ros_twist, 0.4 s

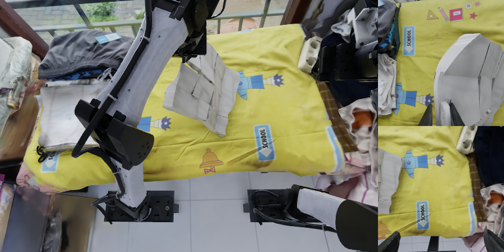R 275 -281 320, 46 -2 -89, -4 -100 0, 92. L 404 70 268, 45 20 -87, 7 -98 -19, 16. Camera -10 8 724, 38 9 -92, 0 -100 -9

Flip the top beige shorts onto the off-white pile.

right_twist: {linear: {x: 0.000, y: 0.000, z: 0.000}, angular: {x: 0.00, y: 0.00, z: 0.00}}
right_gripper: {position: 0.092}
left_twist: {linear: {x: 0.001, y: 0.106, z: 0.051}, angular: {x: 0.24, y: 0.03, z: -0.01}}
left_gripper: {position: 0.000}
